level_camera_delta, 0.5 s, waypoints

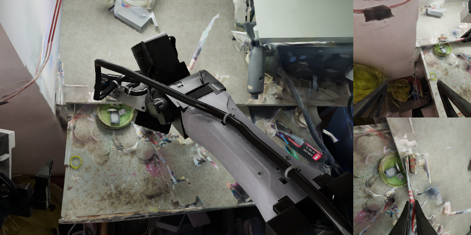R 3 659 269, -24 91 33, 27 -27 93, 10. L -213 625 142, 12 58 80, 99 0 -15, 91. Camera 718, 8 93 35, 100 -9 0

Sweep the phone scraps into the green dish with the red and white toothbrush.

R499495474502503499490 L500500500500500500501
